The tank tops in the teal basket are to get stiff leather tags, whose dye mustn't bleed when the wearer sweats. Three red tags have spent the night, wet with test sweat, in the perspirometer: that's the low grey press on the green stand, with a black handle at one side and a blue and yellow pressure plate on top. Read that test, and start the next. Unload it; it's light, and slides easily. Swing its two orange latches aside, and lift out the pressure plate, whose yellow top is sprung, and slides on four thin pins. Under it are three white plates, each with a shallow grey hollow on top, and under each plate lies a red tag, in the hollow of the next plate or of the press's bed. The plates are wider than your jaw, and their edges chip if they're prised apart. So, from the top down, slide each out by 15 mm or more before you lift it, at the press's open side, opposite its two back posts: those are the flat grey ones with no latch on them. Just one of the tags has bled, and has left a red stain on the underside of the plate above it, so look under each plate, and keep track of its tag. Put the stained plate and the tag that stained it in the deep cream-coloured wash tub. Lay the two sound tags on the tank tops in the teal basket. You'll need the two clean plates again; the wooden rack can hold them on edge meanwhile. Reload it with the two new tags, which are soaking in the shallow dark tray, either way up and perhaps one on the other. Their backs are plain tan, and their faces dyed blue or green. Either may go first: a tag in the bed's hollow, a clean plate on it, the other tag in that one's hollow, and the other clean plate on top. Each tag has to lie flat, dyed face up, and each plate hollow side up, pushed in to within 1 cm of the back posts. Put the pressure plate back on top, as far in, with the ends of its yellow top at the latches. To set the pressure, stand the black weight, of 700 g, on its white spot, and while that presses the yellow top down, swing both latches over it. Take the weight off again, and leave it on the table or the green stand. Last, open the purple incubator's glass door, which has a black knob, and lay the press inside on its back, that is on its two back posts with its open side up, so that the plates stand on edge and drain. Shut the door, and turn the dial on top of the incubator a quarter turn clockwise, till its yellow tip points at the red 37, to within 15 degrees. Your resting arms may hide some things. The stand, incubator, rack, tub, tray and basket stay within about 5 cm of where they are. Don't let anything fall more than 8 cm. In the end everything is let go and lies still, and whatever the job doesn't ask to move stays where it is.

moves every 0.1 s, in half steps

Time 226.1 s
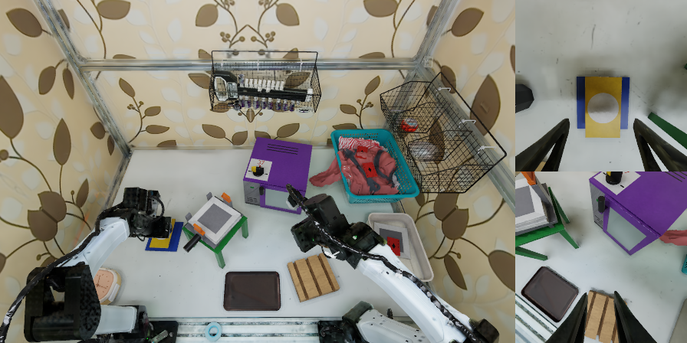C551 R525681341466578553584500554032 L411714357501593536600501496084

L501564528507502501500
L502540515507502501500
L503526508503502500500
L505514507
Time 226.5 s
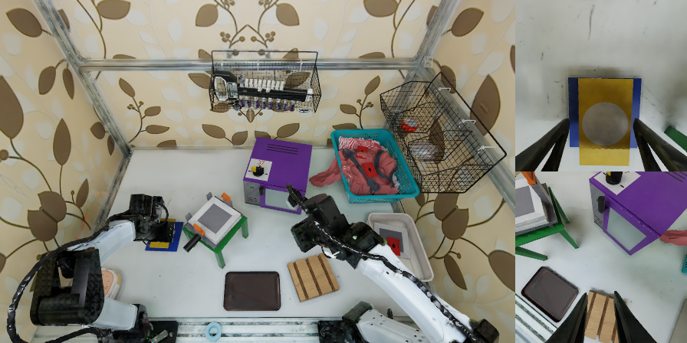C551 R525681341466578553584500554032 L411722358500593536600501496084

L503504506
L504500504
L504500501
L504500501
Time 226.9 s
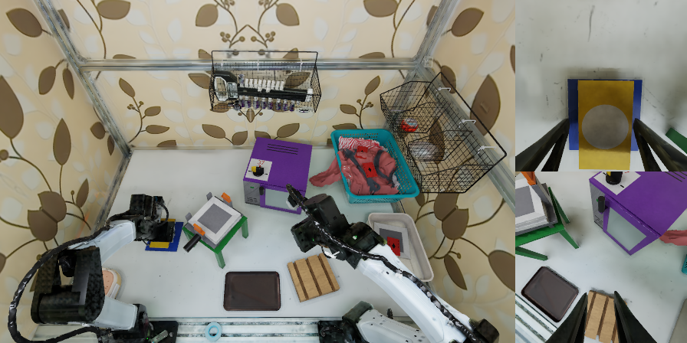C551 R525681341466578553584500554032 L411722358500593537600501496084

hold
L503500500500502500466
L503500500500502500466
L503500500500502500483
